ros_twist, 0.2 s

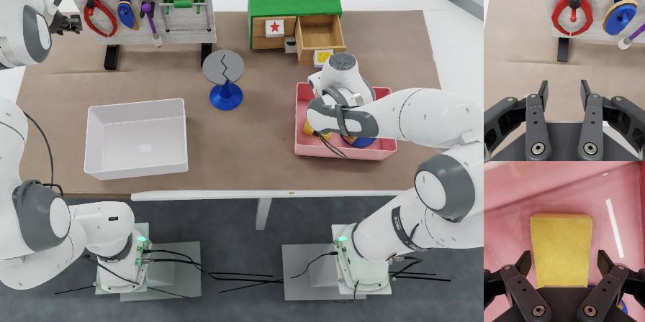R 386 -276 32, -1 -2 -100, 93 -36 0, 84. L 527 483 343, 49 4 -87, 8 -100 0, 44. Camera -192 -12 1110, 38 1 -92, 0 -100 -1

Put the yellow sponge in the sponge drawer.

right_twist: {linear: {x: 0.002, y: 0.001, z: -0.003}, angular: {x: 0.03, y: 0.01, z: -0.01}}
right_gripper: {position: 0.044}
left_twist: {linear: {x: 0.000, y: 0.000, z: 0.000}, angular: {x: 0.00, y: 0.00, z: 0.00}}
left_gripper: {position: 0.044}
